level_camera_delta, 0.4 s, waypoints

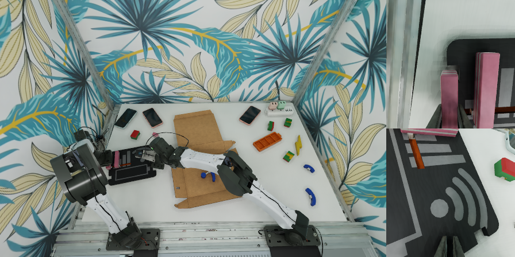R -225 833 477, -65 67 36, 13 -37 92, 6. L -431 823 447, -2 96 27, 98 -4 20, 17. Camera 859, -1 78 62, 100 2 0

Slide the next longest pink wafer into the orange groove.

R498510495499499499499 L525523482490501492497
